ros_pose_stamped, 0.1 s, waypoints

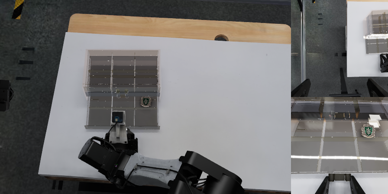R 289 62 20, 77 2 -63, 4 -100 2, 35. L 277 350 297, 45 -2 -89, -2 -100 1, 95. Camera -57 -26 1050, 41 2 -91, 5 -100 0
right_pose: {position: {x: 0.2885, y: 0.0618, z: 0.0203}, orientation: {x: -0.904, y: -0.020, z: -0.428, w: 0.000}}
right_gripper: {position: 0.0352}
left_pose: {position: {x: 0.2765, y: 0.3498, z: 0.2969}, orientation: {x: 0.973, y: -0.007, z: 0.230, w: 0.007}}
left_gripper: {position: 0.0946}

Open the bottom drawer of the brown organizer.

right_pose: {position: {x: 0.2752, y: 0.0574, z: 0.0216}, orientation: {x: -0.909, y: -0.026, z: -0.416, w: 0.005}}
right_gripper: {position: 0.0292}
